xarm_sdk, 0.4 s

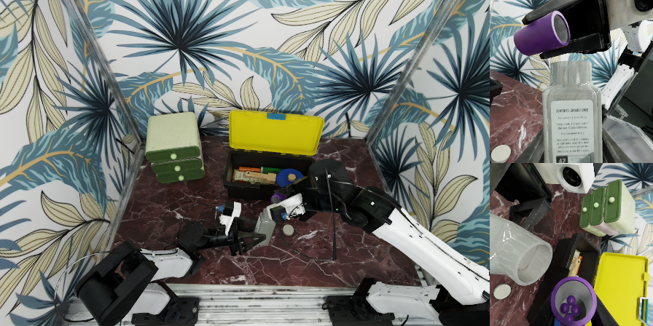R 240 -43 307, 43 63 -64, 67 25 70, 32. L 169 14 231, 7 -99 15, -91 0 42, 45. Camera -102 68 904, 61 -2 -79, -1 -100 1
right.set_servo_cartesian([239.7, -43.4, 306.6, 132.7, -18.7, 129.4])
right.set_gripper_position(302)
left.set_servo_cartesian([169.4, 13.5, 231.2, 70.9, -63.4, 21.3])
left.set_gripper_position(432)

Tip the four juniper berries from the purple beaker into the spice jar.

right.set_servo_cartesian([238.7, -38.2, 305.4, 130.7, -11.0, 132.2])
right.set_gripper_position(0)
left.set_servo_cartesian([169.5, 13.5, 231.4, 70.8, -63.4, 21.4])
left.set_gripper_position(0)
